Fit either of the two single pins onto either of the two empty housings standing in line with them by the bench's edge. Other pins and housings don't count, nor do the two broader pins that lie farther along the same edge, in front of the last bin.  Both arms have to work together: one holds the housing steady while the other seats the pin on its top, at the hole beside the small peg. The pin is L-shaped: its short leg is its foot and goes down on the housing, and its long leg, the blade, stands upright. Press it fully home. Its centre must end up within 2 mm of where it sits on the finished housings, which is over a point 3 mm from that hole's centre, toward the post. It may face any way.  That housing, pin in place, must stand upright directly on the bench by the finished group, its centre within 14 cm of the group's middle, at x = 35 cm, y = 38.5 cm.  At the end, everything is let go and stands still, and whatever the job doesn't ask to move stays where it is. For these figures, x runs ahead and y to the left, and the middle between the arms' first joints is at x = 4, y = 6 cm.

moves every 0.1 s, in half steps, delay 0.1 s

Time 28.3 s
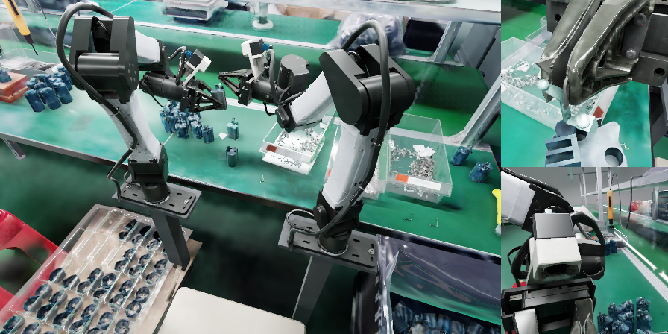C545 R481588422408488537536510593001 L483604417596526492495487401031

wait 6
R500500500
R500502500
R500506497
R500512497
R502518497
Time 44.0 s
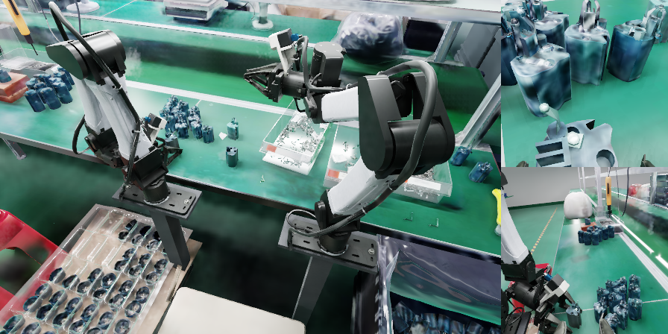C545 R498582414407498538537510592018 L442648424565537566573494432066

L480456503507500510500
L473444502507502518500
L471440498504502521500
L466446492497502528500
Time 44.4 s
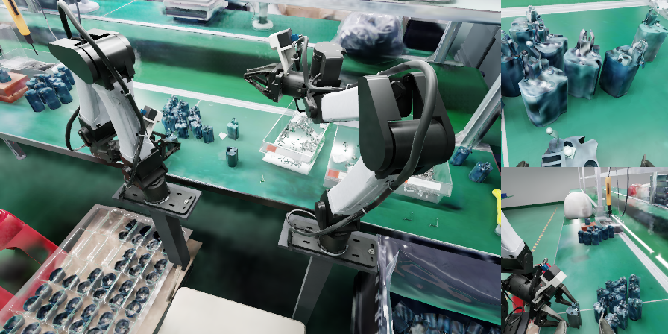C545 R498582414407498538537510592018 L441640423565536567574491433066

L464454485489504534500
L463468483483504537500
L464480481480504537500
L473490482481502528500
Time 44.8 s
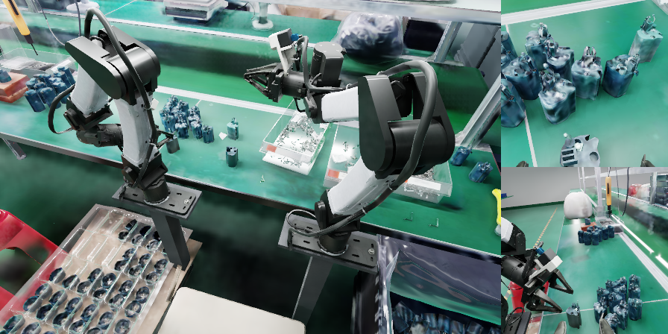C545 R498582414407498538537510592018 L437631421560547564574497433066

L476496485483500520500
L482500491488500513500
L484500495492500511500
L487498498496500509500
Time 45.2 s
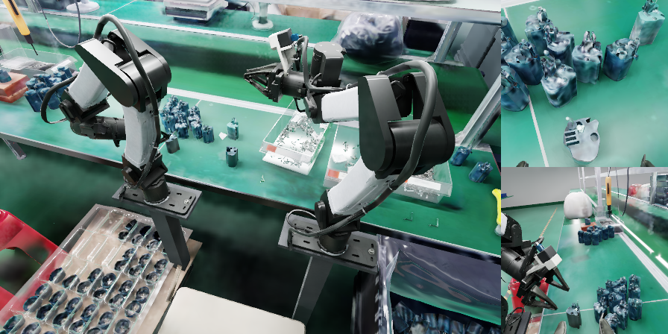C545 R498582414407498538537510592018 L436631419557556560574498432066

L488496499497500508500
L489496502498500506500
L489496502498500506500
L489496502500500507500
L489496502500500507500
L489494502500500507500
L489496502500500507500
L489496502500500507500
L489496502500500507500
L489496502500500507500
L489496502500500507500
L489496502
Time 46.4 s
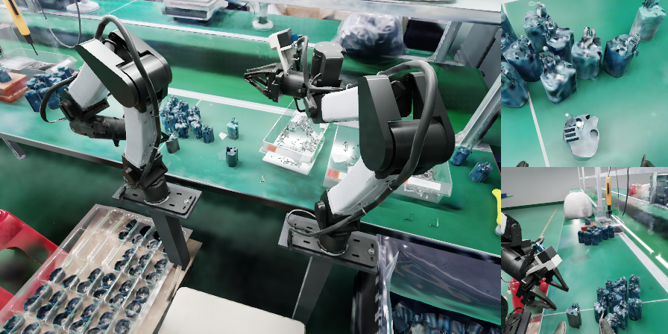C545 R498582414407498538537510592018 L435631419556557560573499432066

L493498500
L496498499
hold
hold
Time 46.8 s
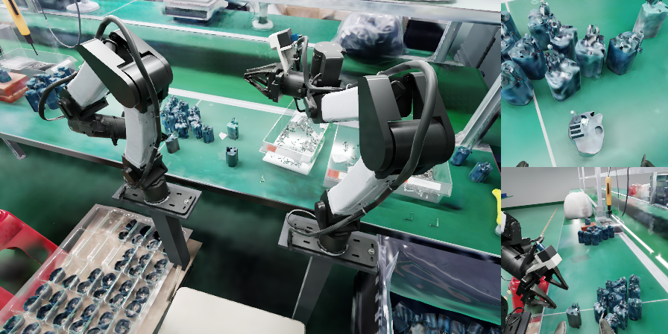C545 R498582414407498538537510592018 L434630419555558560574500432066

hold
hold
hold
hold
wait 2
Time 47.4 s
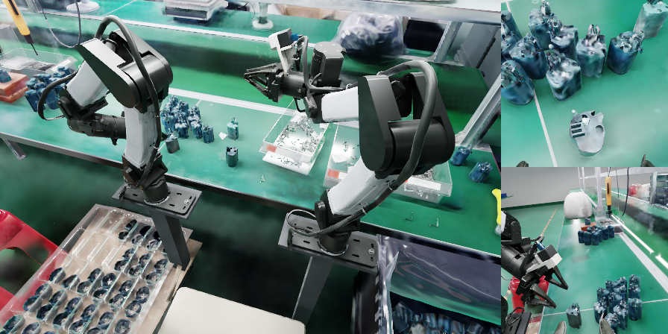C545 R498582414407498538537510592018 L434630419555558560574500432066

hold
hold
hold
hold
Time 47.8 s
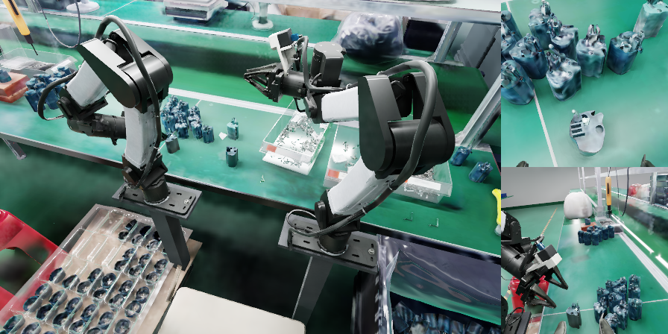C545 R498582414407498538537510592018 L434630419555558560574500432066

hold
hold
hold
hold
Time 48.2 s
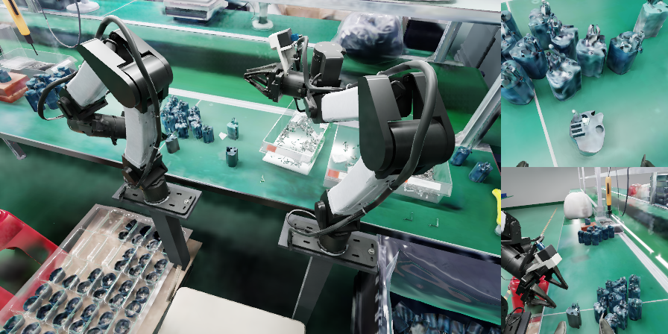C545 R498582414407498538537510592018 L434630419555558560574500432066

done
